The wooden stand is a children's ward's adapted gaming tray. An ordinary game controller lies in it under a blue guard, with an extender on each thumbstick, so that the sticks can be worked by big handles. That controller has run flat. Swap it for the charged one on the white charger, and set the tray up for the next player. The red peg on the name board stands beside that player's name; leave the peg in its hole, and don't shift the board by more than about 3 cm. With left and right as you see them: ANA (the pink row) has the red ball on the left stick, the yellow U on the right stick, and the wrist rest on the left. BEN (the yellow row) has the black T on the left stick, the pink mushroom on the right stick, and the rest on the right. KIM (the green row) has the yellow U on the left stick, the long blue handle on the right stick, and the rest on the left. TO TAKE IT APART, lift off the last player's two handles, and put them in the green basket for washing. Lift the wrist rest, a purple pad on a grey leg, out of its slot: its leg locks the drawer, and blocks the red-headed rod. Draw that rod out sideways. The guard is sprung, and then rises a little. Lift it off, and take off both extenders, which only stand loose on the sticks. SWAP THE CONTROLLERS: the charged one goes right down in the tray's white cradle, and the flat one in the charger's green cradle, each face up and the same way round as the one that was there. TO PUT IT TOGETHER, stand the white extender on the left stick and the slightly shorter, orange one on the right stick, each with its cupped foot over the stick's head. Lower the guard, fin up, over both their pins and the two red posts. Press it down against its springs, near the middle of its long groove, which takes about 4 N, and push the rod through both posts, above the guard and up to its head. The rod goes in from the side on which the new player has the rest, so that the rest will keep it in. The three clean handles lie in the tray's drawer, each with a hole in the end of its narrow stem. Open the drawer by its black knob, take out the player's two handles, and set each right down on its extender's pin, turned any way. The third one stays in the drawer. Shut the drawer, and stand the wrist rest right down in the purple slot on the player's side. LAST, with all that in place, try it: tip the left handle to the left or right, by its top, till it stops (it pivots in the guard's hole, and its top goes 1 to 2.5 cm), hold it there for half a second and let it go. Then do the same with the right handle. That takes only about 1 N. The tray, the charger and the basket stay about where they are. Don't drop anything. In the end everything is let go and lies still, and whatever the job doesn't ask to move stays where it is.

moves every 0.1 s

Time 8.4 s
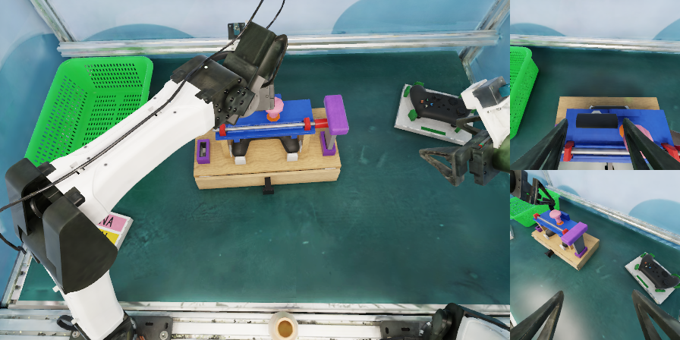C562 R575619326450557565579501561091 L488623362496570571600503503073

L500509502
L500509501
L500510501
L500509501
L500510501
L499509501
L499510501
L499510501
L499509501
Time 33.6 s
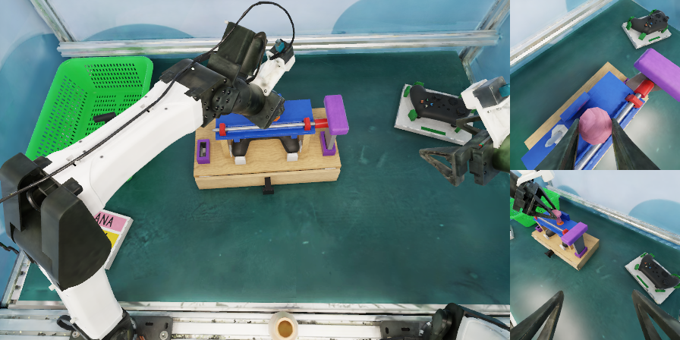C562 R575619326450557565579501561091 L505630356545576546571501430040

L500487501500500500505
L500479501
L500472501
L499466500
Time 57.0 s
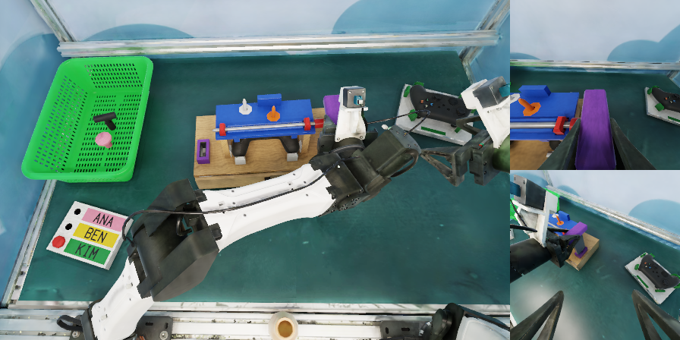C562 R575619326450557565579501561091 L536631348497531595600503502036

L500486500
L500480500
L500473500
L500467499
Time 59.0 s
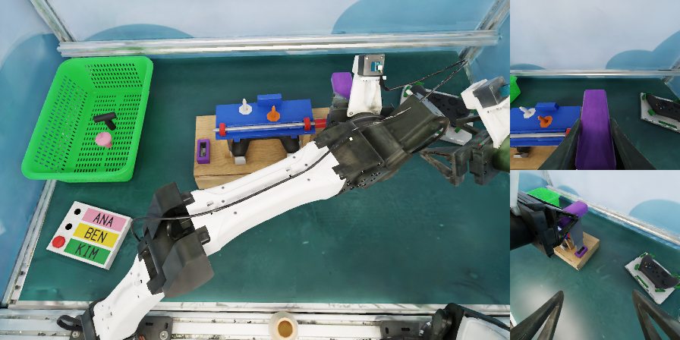C562 R575619326450557565579501561091 L538616349497533594600506501036

L501485496503499496500
L501485496503499496500
L501485497503499496500
L500485497503499496500
L500485497503499496500
L500485497503499496500
L501485497503499496500
L501485497503499496500
L500485497503499496500
L500485497503499496500
L500485498503499496500
L500485497503499497500
L500485497503499497500
L500485498503499497500
R494502502500498497495 L500481487503499496505
R488504504500496493495 L501477475503499496500
R482506506501494488490 L492477464499498498500
R480507509501493483490 L481477456496497500500
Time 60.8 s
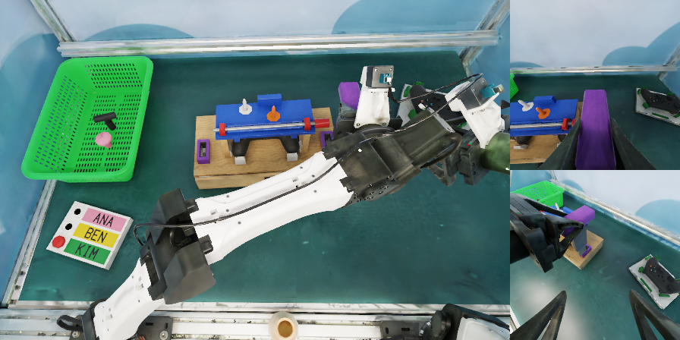C562 R569621326449561561575498566081 L540618342499535594600507498036

R485506511502494483490 L471474461495496500500
R488504513503495482490 L457473472493495499500
R490503515504496482490 L448479481491494500500
R488502515504496481490 L444490486488495501500
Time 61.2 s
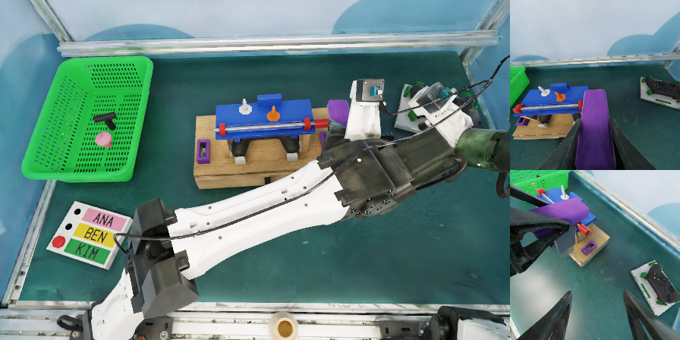C562 R563623327453569555568488573066 L532616333496543590599510500036

R487502516504495481490 L445500487486496503500
R487502517505495480490 L446506486484497503500
R488502516505496481490 L451505484484498503500
R488502515505496481490 L453504483484498502500
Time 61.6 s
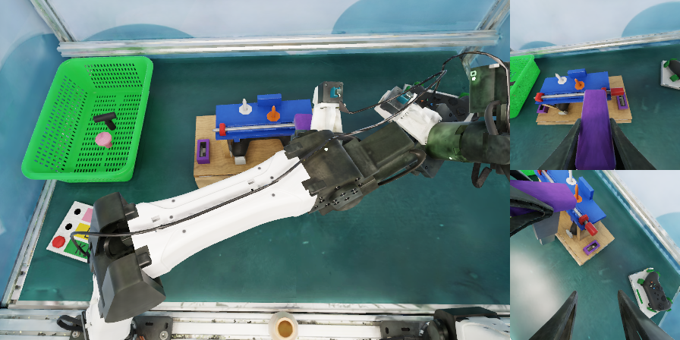C562 R556626330460576552558477578051 L518622331490557582599517500036

R488501516506496481490 L452503482484498502500
R488500517506495481492 L453504482484498503500
R488501516507495481500 L452505482484498503500
R487501517508495481500 L452507482483498503500
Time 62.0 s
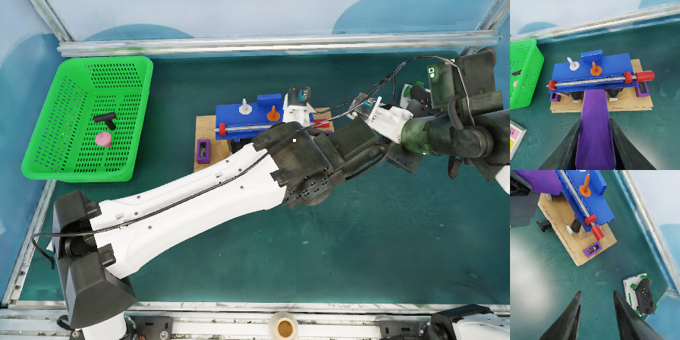C562 R550628332469581550546466582041 L505626329486569571598521499036

R487501516508495482500 L453508481483499503500
R486499517509495483500 L453508480483499502500
R486497519510495483500 L453508479483499501500
R486497519511495483500 L453508479482499501500
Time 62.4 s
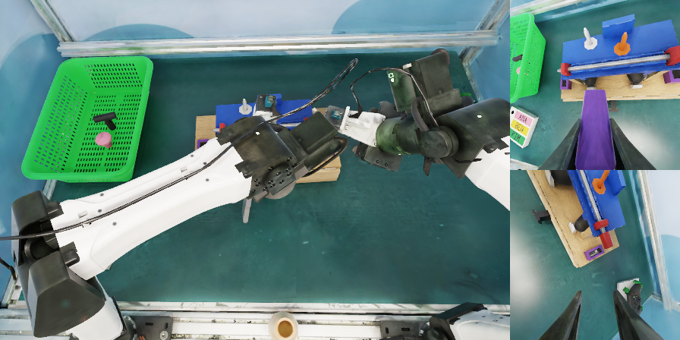C562 R544630334477583551532457585041 L492632325483579558597522499036

R484497519511494483500 L454509479482499499500
R484497519512494483500 L454511479482499497500
R484496519511494484500 L458511478482499496500
R484495520512494484500 L460510478483499494500
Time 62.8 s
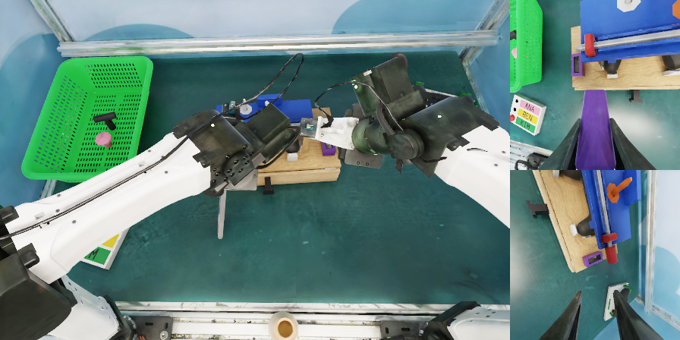C562 R538632337485583553516449585041 L478637322482589543598520499036

R483495520512494483500 L462510479483499492500
R484495519511495484500 L464510479483499493500
R487495517510496487500 L465510479483499492500
R490494516510497489500 L466512478483499491500
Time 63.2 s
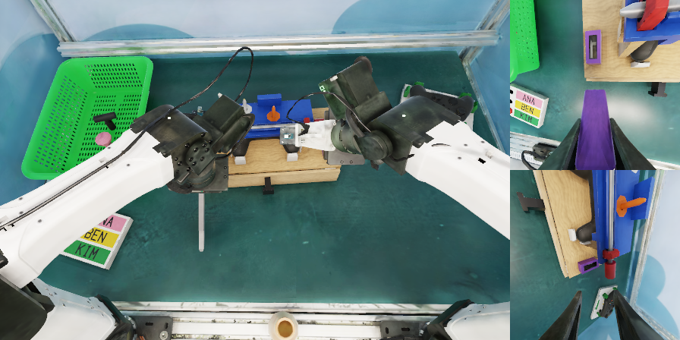C562 R533634340492582556502444583041 L465642320486595527599514501036

R493493514509498490500 L467512477483500492500
R494492513508499493500 L467511477483500492500
R497492511507500496500 L467511477483500491500
R499492510506501497500 L469511477483500492500
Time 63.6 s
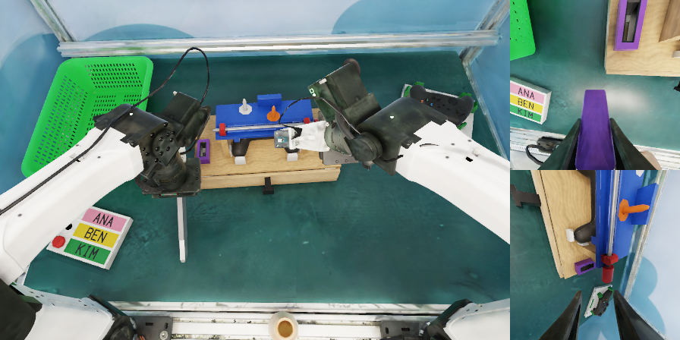C562 R531634341495581559496441581041 L453648317492599511600507505036

R499493509505501498500 L468512476483500491500
R499493508504502498500 L471513475483501491500
R499493508504502499500 L476511474484501493500
R499493508504502499500 L485512477487502494500
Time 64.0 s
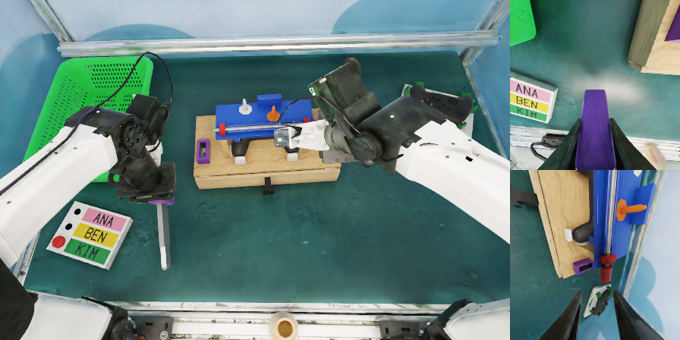C562 R531633341495580559496441580041 L443653315499600500600501509036

R499495507504501499500 L493514479489503496500
R499495507504501499500 L497513481491502497500
R499495507504501499500 L499514485493501498500
R499495507504502499500 L500513489495500498500
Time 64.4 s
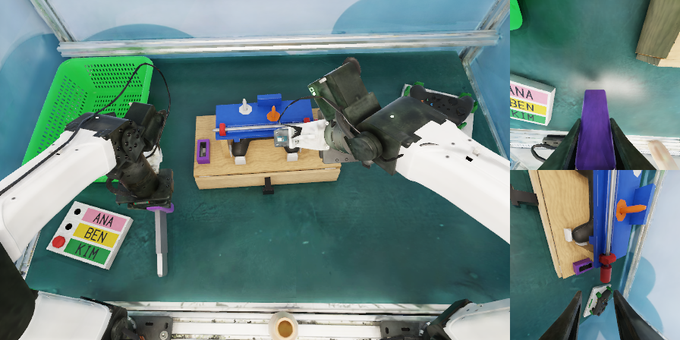C562 R531633342495580559496440580041 L442657313501600495600500506036

R500495507504502499500 L500513489495500498500
R500495506503501499500 L500510489495500499500
R499496505503501499500 L500508490495500499500
R499496505503501499500 L500508489495500499500
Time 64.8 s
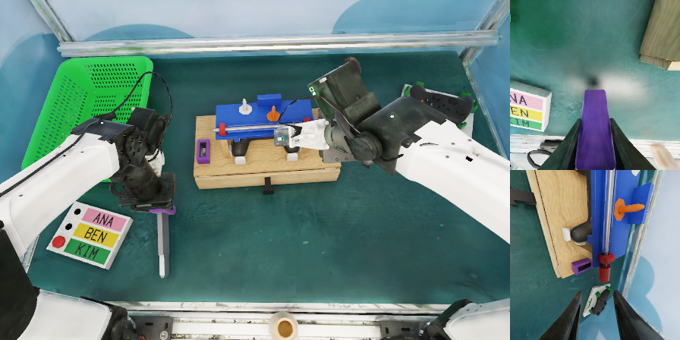C562 R532633342495580560496440580041 L442660313501600495600499506036

R499496505503501499500 L500509488495500499500
R499496505503501499500 L499510487495500499500
R499496505503501499500 L499509488495499499500
R499497505 L499507489495499499500
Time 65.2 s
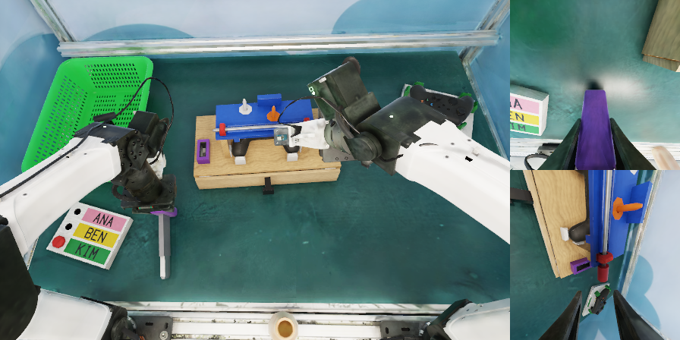C562 R532633342496579561496439579041 L442662313502600495600498505036

R499497504 L499506489495499500500
R499498502 L499505489495500500500
R499498501 L499504489495500500500
R499498501 L499504489495500500500
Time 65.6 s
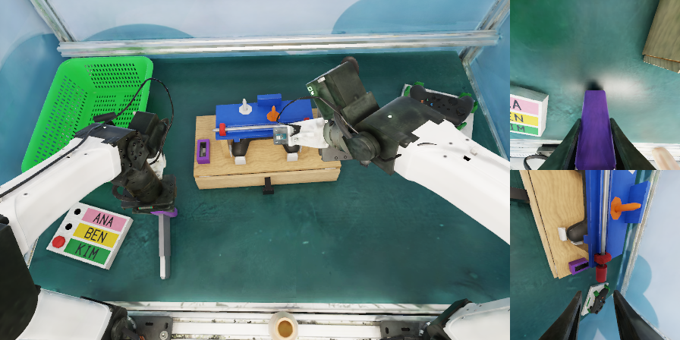C562 R532632343497578562496438578041 L442663313502600495600498505036

R499498501 L499504489495500500500
L499504488495500500500
L499504488495500500500
L499503488495500500500
L499503488494500500500
L499503488494499500500
L499503488494499500500
L499503488495499500500
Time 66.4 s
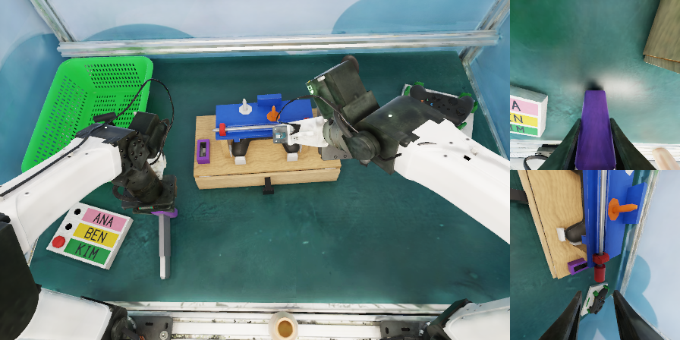C562 R531632343497578562496438578041 L442663313502600495600498505036

L499502488495499500500
L499502489495499500500
L499502488495499500500
L499502489495499500500
L499502488495499500500
L499502488495499500500
L499502488495500500500
L499502488495499500500
L499502488495499500500
L499502488495499500500
L499502489495499500500
L499502488495499500500
R502505508500501500500 L499502489495499500524
R504510515500502501500 L499502489495499500524
R504516521 L499502490495500500515
